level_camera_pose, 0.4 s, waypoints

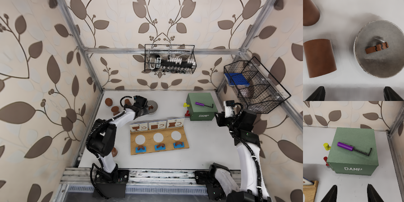R 405 636 418, -6 50 86, 100 0 7, 40. L -82 787 543, 7 81 58, 96 -22 19, 78. Camera 898, -1 77 63, 100 1 0
R601659354494550586600500507040 L480697386507581558596478519078

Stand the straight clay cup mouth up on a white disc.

R601659355494550586600500507040 L469702386490586550590486541079
